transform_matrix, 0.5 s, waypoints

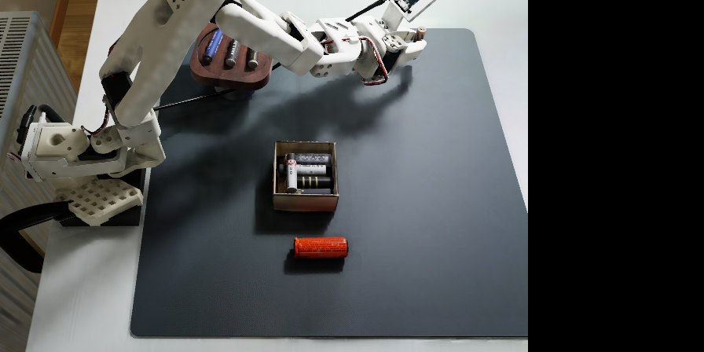R 333 155 45, 85 43 -32, -45 89 0, 9. Camera 150 -281 476, 0 52 -85, 100 -1 0
matrix: -0.279 -0.453 0.847 0.333 -0.146 0.892 0.429 0.155 -0.949 -0.004 -0.315 0.045; gripper: 0.009

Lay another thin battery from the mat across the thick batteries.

matrix: -0.409 -0.627 0.663 0.285 -0.663 0.703 0.255 0.094 -0.626 -0.335 -0.704 0.074; gripper: 0.002
